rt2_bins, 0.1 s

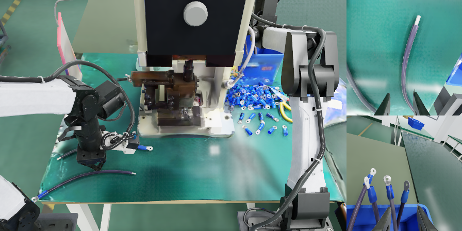R 673 -328 187, 94 -20 -30, -10 -95 30, 34. L 175 167 51, -1 0 -100, -99 -13 1, 29. Camera -252 -15 708, 67 -2 -74, -2 -100 2

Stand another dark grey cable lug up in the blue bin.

0 124 129 130 128 128 128 161 128 128 121 128 128 128 178
